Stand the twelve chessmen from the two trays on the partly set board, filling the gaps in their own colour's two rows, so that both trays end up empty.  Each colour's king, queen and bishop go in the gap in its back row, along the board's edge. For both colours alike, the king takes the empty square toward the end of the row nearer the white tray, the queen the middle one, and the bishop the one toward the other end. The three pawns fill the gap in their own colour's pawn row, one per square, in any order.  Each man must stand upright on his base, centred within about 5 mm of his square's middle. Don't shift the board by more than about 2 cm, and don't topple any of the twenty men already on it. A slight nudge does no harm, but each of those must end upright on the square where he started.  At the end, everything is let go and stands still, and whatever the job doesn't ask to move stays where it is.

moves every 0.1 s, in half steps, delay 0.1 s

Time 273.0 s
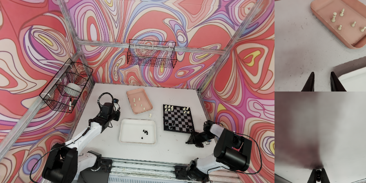C549 R597717314461592498497497400008 L468687365524565572595500469022

R511426509503492492500
R515424507501486486500
R520438504498476478500
R526452504499468470500
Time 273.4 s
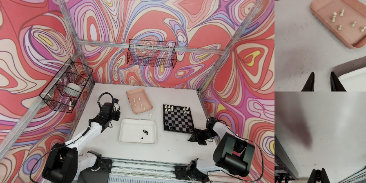C549 R599708316464593500498499400008 L468687365524565572595500469022

R528462503499464466500
R535464505500462462500
R541464508504460459500
R543462512508460459500
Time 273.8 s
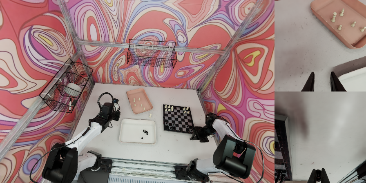C549 R602704317476597495513498401008 L468687365524565572595500469022

R545462514510460459500
R546460518512460459500
R548458522514458459500
R548458524516458458500
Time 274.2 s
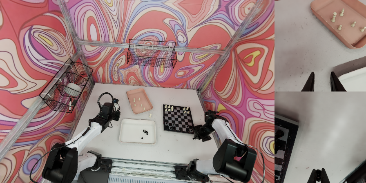C549 R606701317492600495530497405008 L468687365524565572595500469022

R551456527518458458500
R551456531522458458500
R549460536524458458500
R546466536524458458500
